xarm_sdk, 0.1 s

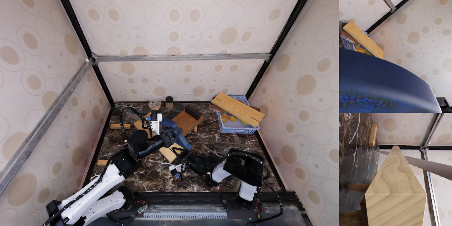R 236 48 139, 64 77 1, -1 0 100, 19. L 217 38 372, 54 -84 -4, -49 -35 80, 28. Camera -121 74 891, 65 0 -76, -1 -100 -1
right.set_servo_cartesian([236.0, 48.4, 139.3, 89.6, 0.5, 140.6])
right.set_gripper_position(169)
left.set_servo_cartesian([216.6, 38.3, 372.3, 92.6, -37.0, 31.3])
left.set_gripper_position(253)

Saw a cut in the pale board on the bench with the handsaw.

right.set_servo_cartesian([236.0, 46.6, 135.8, 90.1, 0.7, 140.7])
right.set_gripper_position(0)
left.set_servo_cartesian([202.3, 21.9, 375.2, 95.5, -35.4, 32.7])
left.set_gripper_position(0)
